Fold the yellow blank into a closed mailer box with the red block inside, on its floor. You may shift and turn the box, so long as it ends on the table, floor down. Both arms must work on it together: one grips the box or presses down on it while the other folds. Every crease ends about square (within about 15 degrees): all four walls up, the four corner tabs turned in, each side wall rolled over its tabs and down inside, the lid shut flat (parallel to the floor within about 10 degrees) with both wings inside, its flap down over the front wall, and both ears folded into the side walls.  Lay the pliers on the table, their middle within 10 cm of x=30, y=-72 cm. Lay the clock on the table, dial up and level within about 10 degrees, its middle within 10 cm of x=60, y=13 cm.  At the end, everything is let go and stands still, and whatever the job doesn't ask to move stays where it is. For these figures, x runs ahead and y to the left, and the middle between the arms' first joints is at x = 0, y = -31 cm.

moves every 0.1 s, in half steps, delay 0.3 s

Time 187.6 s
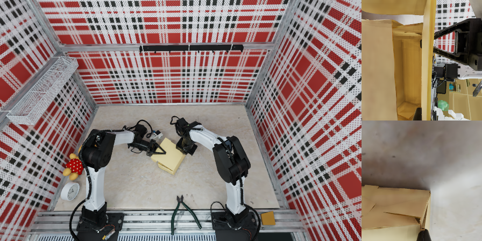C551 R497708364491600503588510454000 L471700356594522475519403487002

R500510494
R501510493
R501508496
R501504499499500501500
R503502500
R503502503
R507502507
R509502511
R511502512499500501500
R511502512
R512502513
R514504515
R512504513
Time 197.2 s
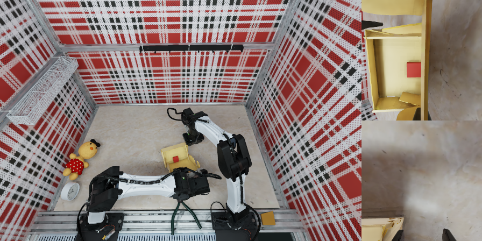C551 R505701371503599513592492538040 L495694327492563577517577439002

R463512481492496509500 L513492506518502498498
R463512481492494509500 L513492506517502496498
R463512481492494509500 L513492506517502496498
R463512481494494510500 L512494505517502496498
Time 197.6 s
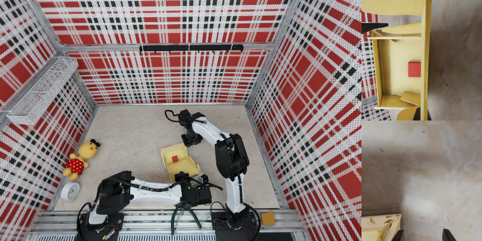C551 R505702370506599513592489538040 L496695326490556582516582445002

R465512482494496510500 L512494505515502498498
R468510482494496510500 L513494503514504496498
R468510482492496509500 L514494505514504496498
R469510481492494509500 L514494505512504495498
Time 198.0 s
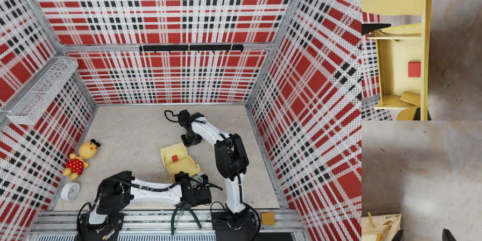C551 R504702370507599513592489538040 L495695326489555583516583447002

R469510481492494509500 L516492503511504497498
R468510482494494510500 L516490503511504497498
R468510482494494510500 L516490503511504497498
R495502493492490512460 L516490503511504497498
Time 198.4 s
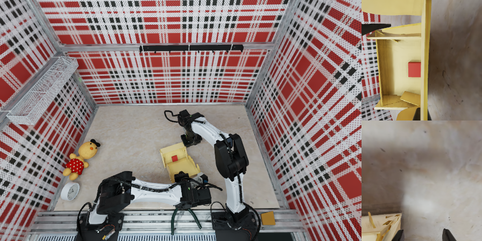C551 R504702370507599513592489538040 L495696326490554583516583447002

R521494503494488513460 L516490503511504497498
R551478518497490516483 L510486501504502496498
R571464531501494517500 L500482500494502498498
R558446528501500523500 L495478503476502494498
